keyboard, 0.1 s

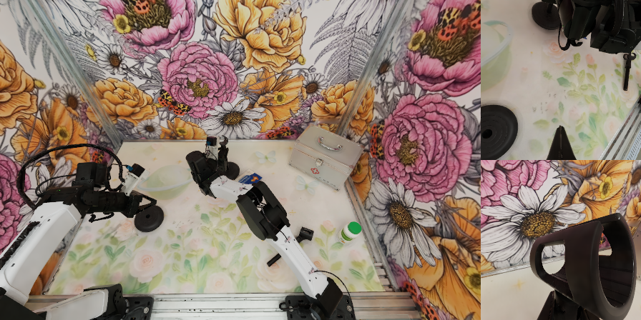R -69 651 613, 43 10 90, 90 -12 -42, 24. L -285 604 335, 62 69 37, 76 -39 -52, 0. Camera 797, 0 76 65, 100 0 0

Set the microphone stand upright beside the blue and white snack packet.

R> f1 x11
